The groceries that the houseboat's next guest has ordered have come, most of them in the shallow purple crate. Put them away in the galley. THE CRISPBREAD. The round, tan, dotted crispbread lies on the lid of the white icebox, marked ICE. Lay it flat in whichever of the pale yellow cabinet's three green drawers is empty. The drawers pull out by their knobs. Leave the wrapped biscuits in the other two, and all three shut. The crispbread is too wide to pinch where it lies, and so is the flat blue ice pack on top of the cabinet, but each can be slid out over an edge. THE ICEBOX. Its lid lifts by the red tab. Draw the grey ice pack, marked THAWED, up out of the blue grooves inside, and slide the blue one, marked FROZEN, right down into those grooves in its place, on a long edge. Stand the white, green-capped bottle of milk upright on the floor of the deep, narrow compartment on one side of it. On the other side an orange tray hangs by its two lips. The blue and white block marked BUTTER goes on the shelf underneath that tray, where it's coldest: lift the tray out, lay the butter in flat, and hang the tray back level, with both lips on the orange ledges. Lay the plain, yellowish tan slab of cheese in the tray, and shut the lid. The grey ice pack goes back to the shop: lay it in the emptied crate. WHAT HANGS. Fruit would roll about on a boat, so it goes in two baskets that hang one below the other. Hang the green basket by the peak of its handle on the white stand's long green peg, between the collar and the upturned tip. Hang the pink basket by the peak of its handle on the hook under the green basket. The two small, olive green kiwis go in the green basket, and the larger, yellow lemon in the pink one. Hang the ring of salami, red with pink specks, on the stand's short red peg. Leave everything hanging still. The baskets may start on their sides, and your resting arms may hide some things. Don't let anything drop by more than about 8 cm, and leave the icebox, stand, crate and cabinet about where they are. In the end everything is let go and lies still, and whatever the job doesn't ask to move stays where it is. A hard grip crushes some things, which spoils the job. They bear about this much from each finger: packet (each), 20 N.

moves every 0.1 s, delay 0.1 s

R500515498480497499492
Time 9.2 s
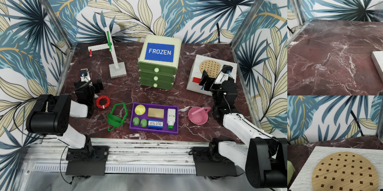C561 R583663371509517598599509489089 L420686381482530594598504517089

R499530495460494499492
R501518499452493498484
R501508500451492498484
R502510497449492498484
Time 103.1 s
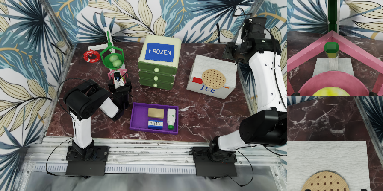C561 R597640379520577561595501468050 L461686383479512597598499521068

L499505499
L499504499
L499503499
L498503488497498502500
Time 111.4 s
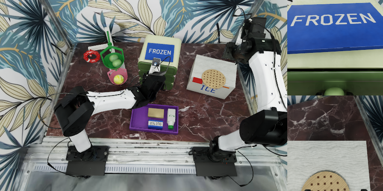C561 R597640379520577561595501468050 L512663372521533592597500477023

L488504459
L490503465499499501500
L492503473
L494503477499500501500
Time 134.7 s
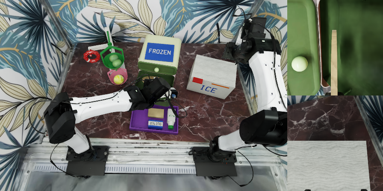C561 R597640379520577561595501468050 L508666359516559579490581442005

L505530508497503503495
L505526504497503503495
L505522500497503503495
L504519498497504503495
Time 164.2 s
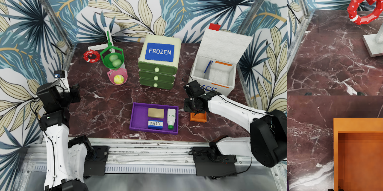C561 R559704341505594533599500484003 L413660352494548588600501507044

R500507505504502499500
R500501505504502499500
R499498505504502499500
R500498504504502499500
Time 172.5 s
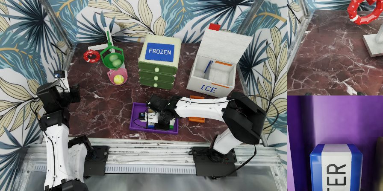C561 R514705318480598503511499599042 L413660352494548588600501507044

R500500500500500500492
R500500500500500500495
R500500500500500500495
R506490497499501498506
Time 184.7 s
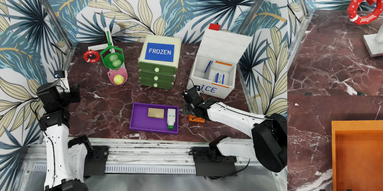C561 R560704342509588546598499482020 L413660352494548588600501507044

R498506502
R498503502
R499503501
R499503500498498501500
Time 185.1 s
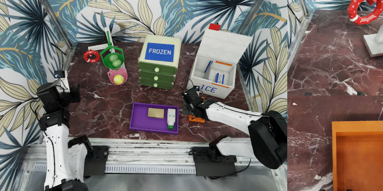C561 R560705342509588547598500482020 L413660352494548588600501507044

R500504500497498501500
R499503499
R499502499
hold
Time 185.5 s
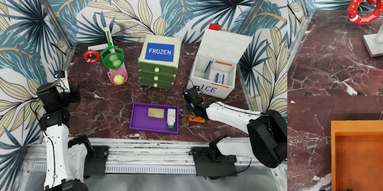C561 R560706342508589545599500483020 L413660352494548588600501507044

hold
hold
hold
hold
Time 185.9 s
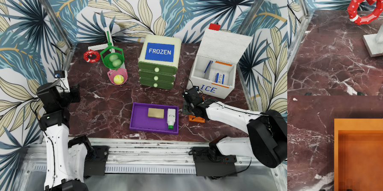C561 R559706342507589545599501484020 L413660352494548588600501507044

R500499501501501500494
R500499501501501500494
R500499501501501500490
R500499501501501500492
R500499501501501500494
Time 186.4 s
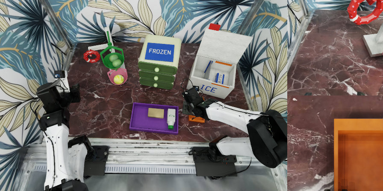C561 R559706342507589545599501484005 L413660352494548588600501507044

R500499501501501500495
hold
hold
hold
R505488493496500497504
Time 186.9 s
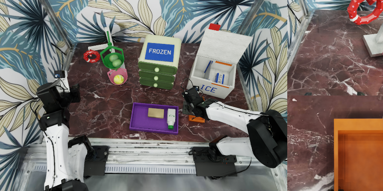C561 R559706342507589545599501483003 L413660352494548588600501507044

R510476485492499495500
R513452488493499496500
R514435492495498497500
R522427499497498499500
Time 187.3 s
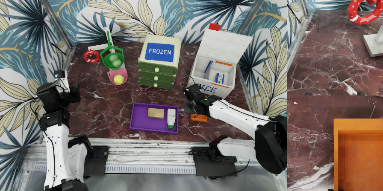C561 R561693342509590543598499482003 L413660352494548588600501507044

R528429502496498499500
R535434510497498499500
R534437518498497500500
R535449535500498500500
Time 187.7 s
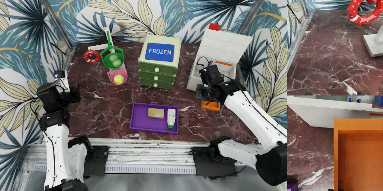C561 R573668349511588547597501474003 L413660352494548588600501507044

R535460551501498500500
R532484563501499500500
R530498570502499501500
R525507569503498501500
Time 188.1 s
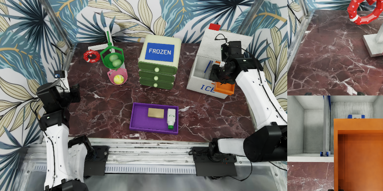C561 R586660364515588545595500468003 L413660352494548588600501507044

R523507569505499501500
R515506556506498501500
R510507543507497501500
R503509524505496501500
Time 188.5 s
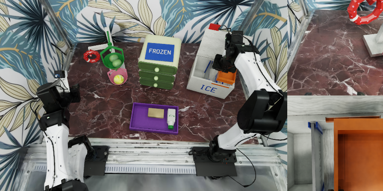C561 R595668382517589543593500464003 L413660352494548588600501507044

R499510512503496501500
R497506507502496501500
R497506504501496501500
R497504504501496501500
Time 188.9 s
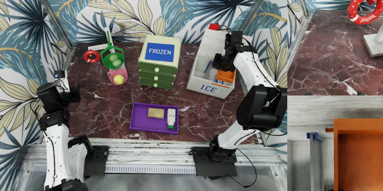C561 R596669384516588545593501464003 L413660352494548588600501507044

R497504504501497501500
R497504503501497501500
R497504503500497501500
R497503502500497501500
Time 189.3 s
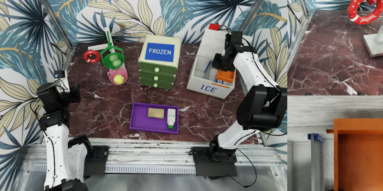C561 R595669385516588546594501465003 L413660352494548588600501507044

R498502502
hold
hold
hold
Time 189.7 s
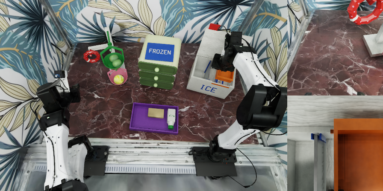C561 R595670386514587546594502467003 L413660352494548588600501507044

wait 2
R501508500498500500500
R502516500496500500500
R502521500494500501500
R501523500494500501500
R500519499495500501500
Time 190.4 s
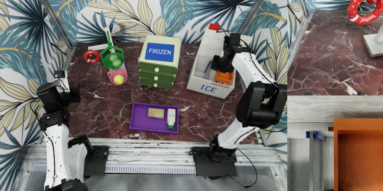C561 R595676386513590542594501467003 L413660352494548588600501507044

R499516498496500500500
R499514498496500500500
R499514499496500500500
R500510501497500500500
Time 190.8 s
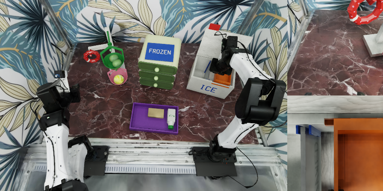C561 R595681385513592538594500467003 L413660352494548588600501507044

R500506503
R500502502
R500502501
R500502501
R500502501
R500502501
R500502501
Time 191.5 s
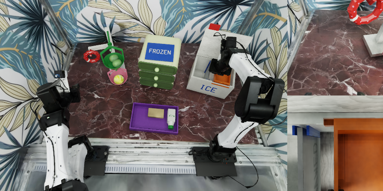C561 R595682386513592537594500467003 L413660352494548588600501507044

R500502501
R500502501
R500502501
R500503501
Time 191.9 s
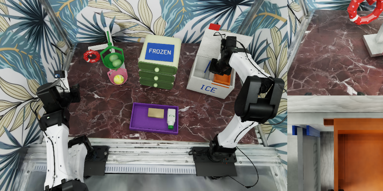C561 R595682386513592536594500467003 L413660352494548588600501507044

R500502501
R500502501
R500502501
R500502501500500500517
R500502501500500500517
R500500501500500500512
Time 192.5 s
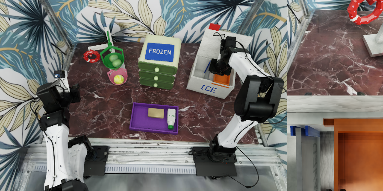C561 R595685386513593535594500467019 L413660352494548588600501507044

R500492500
R500491499
R500491499
R497481490500499500500
R495470481497498500500
